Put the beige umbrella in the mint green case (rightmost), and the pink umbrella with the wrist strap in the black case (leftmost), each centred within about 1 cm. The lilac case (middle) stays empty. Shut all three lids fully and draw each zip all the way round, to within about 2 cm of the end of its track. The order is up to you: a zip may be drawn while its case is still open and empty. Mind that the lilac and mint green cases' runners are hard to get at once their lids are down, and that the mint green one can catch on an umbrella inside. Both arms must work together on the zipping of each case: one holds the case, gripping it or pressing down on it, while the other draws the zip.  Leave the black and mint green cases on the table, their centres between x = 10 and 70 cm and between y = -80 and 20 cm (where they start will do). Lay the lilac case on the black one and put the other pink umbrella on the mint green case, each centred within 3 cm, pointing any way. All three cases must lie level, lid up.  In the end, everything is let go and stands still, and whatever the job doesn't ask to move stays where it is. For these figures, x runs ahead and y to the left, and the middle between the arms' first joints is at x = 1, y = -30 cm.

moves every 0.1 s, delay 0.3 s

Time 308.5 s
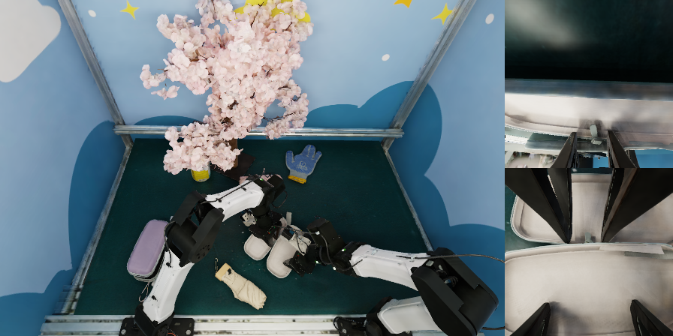C550 R544719338449580532553500585079 L530717347531590469564504577028

R543550456477505478500 L488502489497501502500
R543549456478505479500 L488502488498501502500
R543550456477505478500 L487502488498501502500
R543550456477505478500 L486502489501506501500
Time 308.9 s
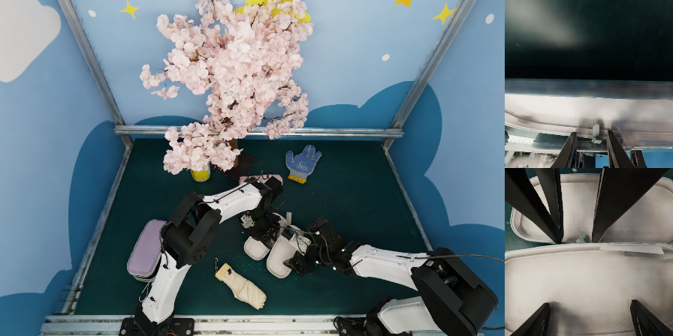C550 R544719338449580532553501585079 L529717345533589469564503576028

R543550456477505478500 L486503490505512500500
R543550456477505478500 L486503492509516500500
R543550456477505478500 L486504494512518501500
R543550456477505478500 L486504496513518502500
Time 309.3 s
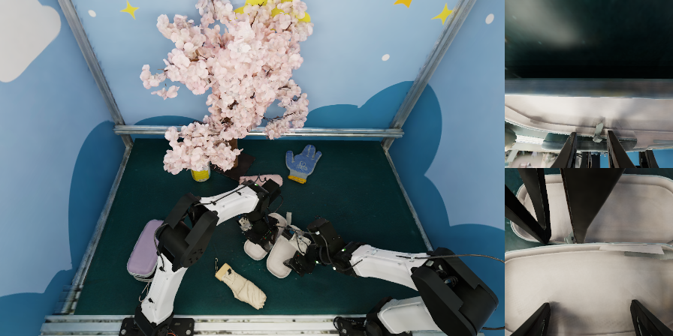C550 R544719338449580532553501585079 L527717342533589468566502575028

R543550456478505478500 L487505497513518503500
R543550456478505478500 L489504500510513503500
R543550456477505478500 L491504502507508503500
R544550457477505478500 L493504504505504503500
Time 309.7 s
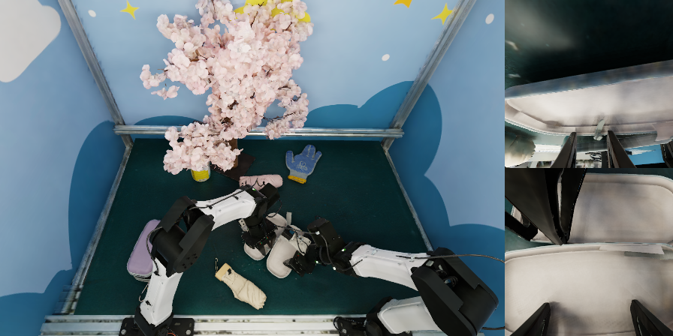C550 R544719338449580532553501585079 L525717340531591471577494563028

R543550457478505478500 L494504504504503503500
R543550456478505478500 L494504505504502503500
R543550456477505478500 L494504505503501503500
R543550457478505478500 L494504505503500503500
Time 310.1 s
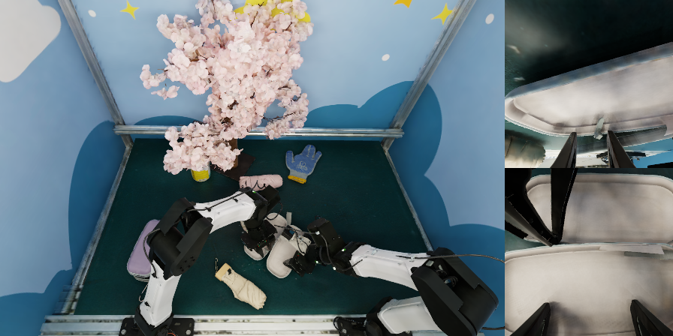C550 R544719338449580532553501585079 L524717339528592473582491557028

R543550457478505478500 L495503505502500502500
R543550456478505478500 L496503505
R544550457477505478500 L496502505
R544550457478505478500 L497502504
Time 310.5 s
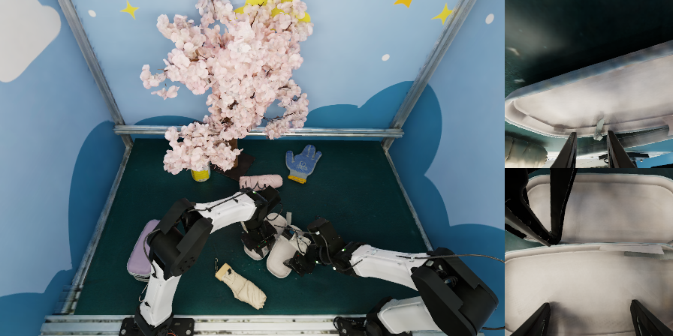C550 R544719338449580532553501585079 L524717338527592473583491555028

R543549457478505478500 L498501503
R542550456477505478500 L499501502
R543550457477505478500
R543550457478505478500
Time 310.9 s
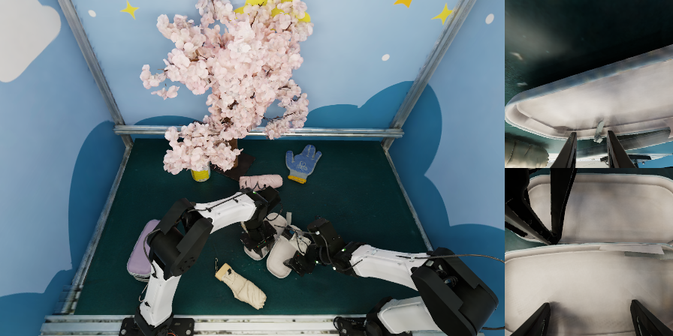C550 R544719338449580532553501585079 L523717339526593474583491554028

R543550457478505478500
R543550456478505478500 L498501499502503500500
R544550457478505478500 L497501498505506500500
R543550457478505478500 L495501496507509500500
R544550457478505478500 L494500495508510500500
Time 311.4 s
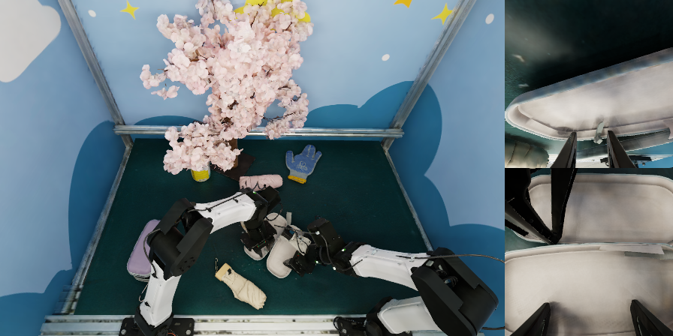C550 R544719338449580532553501585079 L523717339526593475584491554028

R543550457477505478500 L494499496509511500500
R544550457478505478500 L496498497510512500500
R543550456478505478500 L496498498510512500500
R543550456477505478500 L496499497510512501500
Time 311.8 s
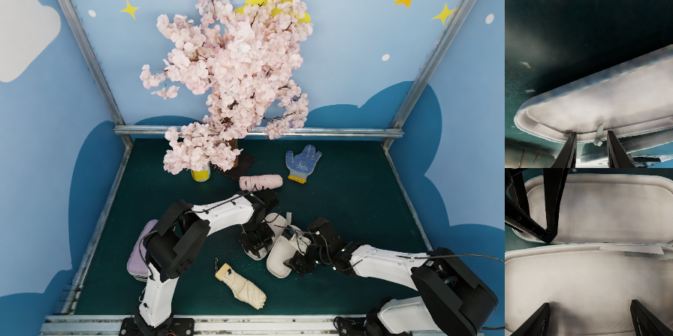C550 R544719338448580532553501585079 L521718338525594478587488548028

R543550457478505478500 L496499496510512501500
R544550457478505478500 L496499496510512502500
R543550456477505478500 L495500495509513502500
R543550457477505478500 L494501495509513503500
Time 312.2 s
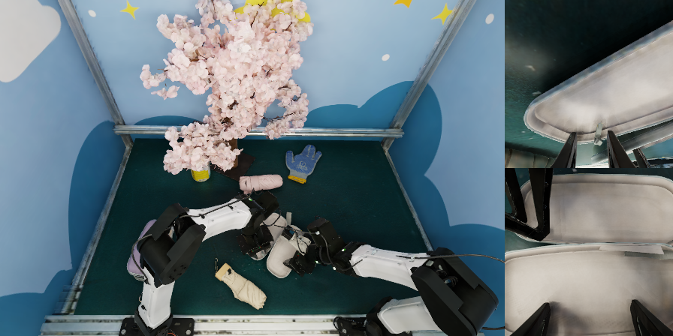C550 R544719338448580532553501585079 L520718337523596484591484538028

R543550456478505478500 L495501496506510503500
R543550456478505478500 L496501496504506503500
R543550456478505478500 L497501496501504502500
R544550457478505478500 L497501497
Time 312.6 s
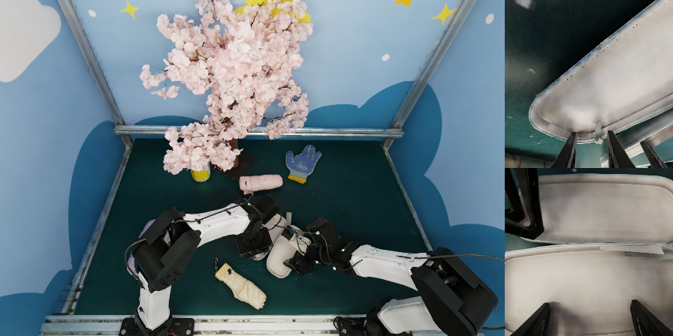C550 R544719338448580532553501585079 L519717337521597491595482526028

R544550457477505478500 L498502497
R544550457478505478500 L498501497
R543550456478505478500 L498501497
R543550456477505478500 L498501497
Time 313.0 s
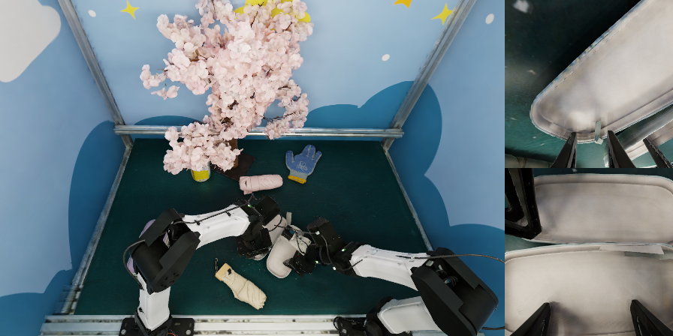C550 R544719338448580532553501585079 L519717337520598493596482522028

R543550457477505478500 L498501497
R543550457478505478500 L498501497
R543550456478505478500 L498501497
R543550456477505478500 L498501497
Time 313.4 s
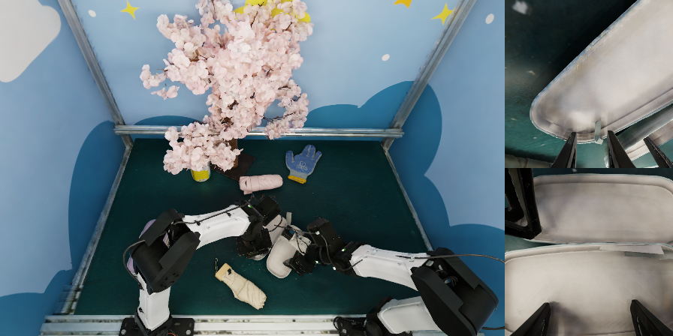C550 R544719338448580532553501585079 L519717337520598493596482521028

R543550457478505478500 L498501497
R543550457478505478500 L498501497
R543550457478505478500 L499501497
R544550457478505478500 L499501498
R544550457478505478500 L499501498
R543550457477505478500 L499501498
R543550456477505478500 L499501498
R543550456477505478500 L499501498
R543550456477505478500 L499501498
R543550456478505478500 L499501498
R543550456478505478500 L499501498
R543550457478505478500 L499501498
R544550457477505478500 L499501498
R544550457478505478500 L498501498502503501500
R543550457478505478500 L496500497505506502500
R543550456477505478500 L494500497507509503500
R543550456477505478500 L493500500509510504500
R543550456478505478500 L493501504509511504500
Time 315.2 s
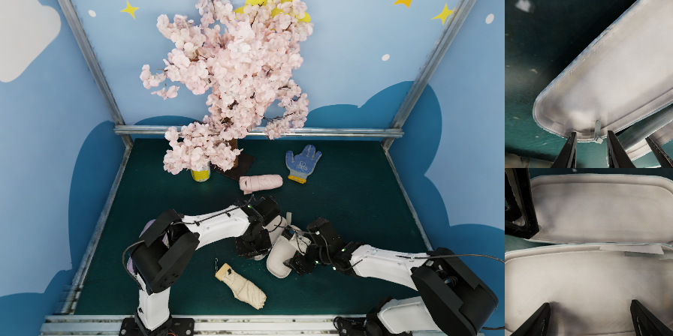C550 R544719338448580532553501585079 L518717336519598493597483520028

R543550456477505478500 L494498509511512504500
R544550457477505478500 L495497513513516505500
R544550457478505478500 L495497514514519506500
R543550456478505478500 L494497515515521509500
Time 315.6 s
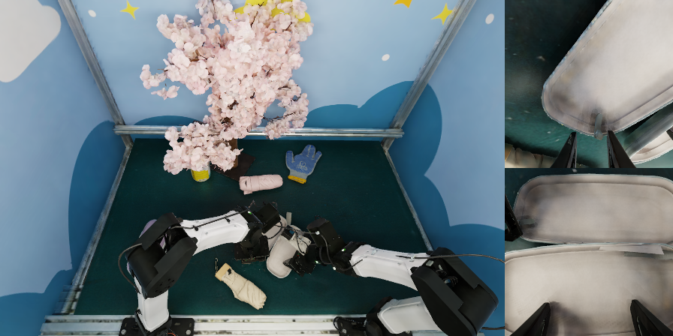C550 R544719338448580532553501585079 L515718333514599495599487509028

R543550456477505478500 L493497515516523511500
R543550456477505478500 L492496516517523513500
R543550456478505478500 L492496517516523515500
R543550456478505478500 L493496516513516511500
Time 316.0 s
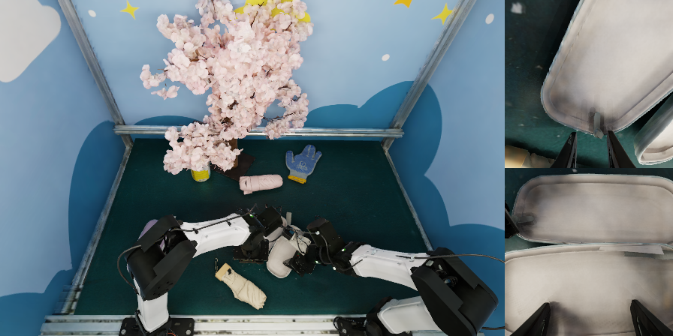C550 R544719338448580532553501585079 L514718333507600502599493489028

R544550457477505478500 L495496516510509507500
R544550457478505478500 L503496518508504501500
R543550456478505478500 L509497518508502498500
R543550456477505478500 L512497518507501496500
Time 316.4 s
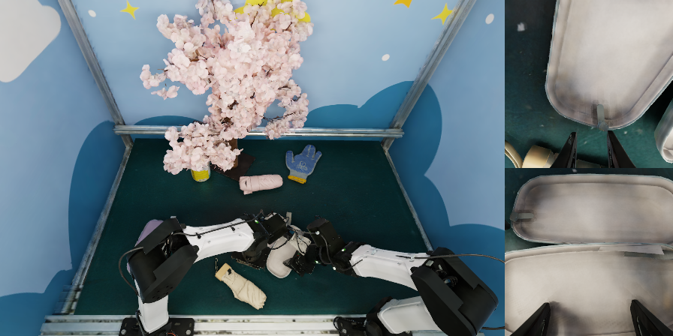C550 R544719338448580532553501585079 L511718332495599510595508468028

R544550456477505478500 L513497518507500496500
R544550457478505478500 L514497516506500495500
R543550456477505478500 L513496515506499495500
R543550456477505478500 L512495512505499495500
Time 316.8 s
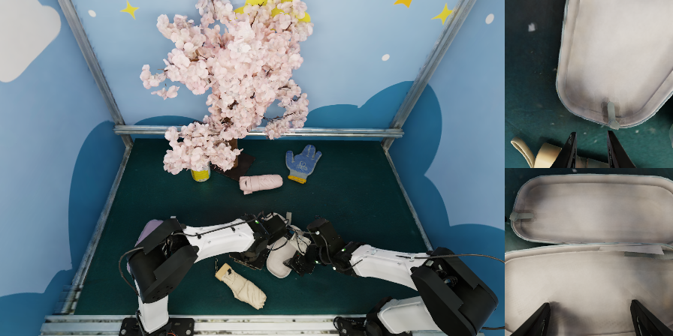C550 R544719338448580532553501585079 L509718333491599512593512465028

R543550456477505478500 L510496510503499495500
R543550456477505478500 L510496509503499495500
R543550456477505478500 L510496509503499496500
R543550456478505478500 L509496509503499496500
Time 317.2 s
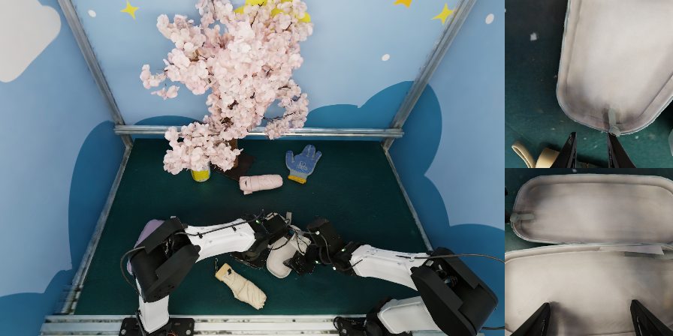C550 R544719338448580532553501585079 L509718334491599514593513465028

R543550456478505478500 L509496508503499495500
R543550456477505478500 L506499505502499497500
R544550456477505478500 L496504494
R544550456478505478500 L490505488496501504500
R543550456477504478500 L489505487495501505500
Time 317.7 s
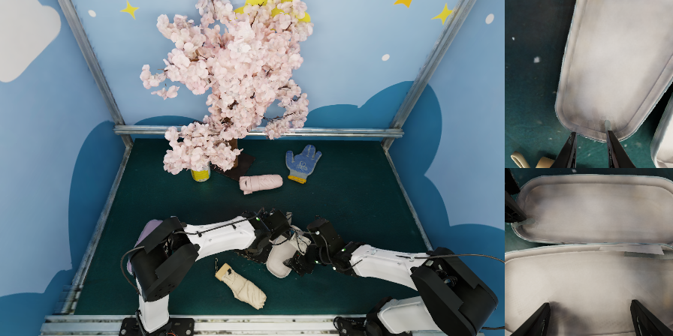C550 R544719339448580532553501585079 L513716339498598519594509467028

R543550456477505478500 L489505488496501505500
R543550456478505478500 L490504489496501504500
R543550455477504478500 L492504491497500503500
R543550456477505478500 L494503493497500502500
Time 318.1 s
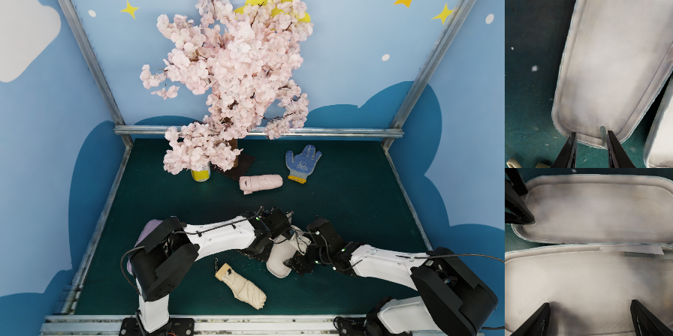C550 R544719339448580532553501585079 L514716339499598520594508467028

R544550456478505478500 L498500496
R543550456477504478500
R543550456477505478500
R543550456477505478500 L501493499499499499500
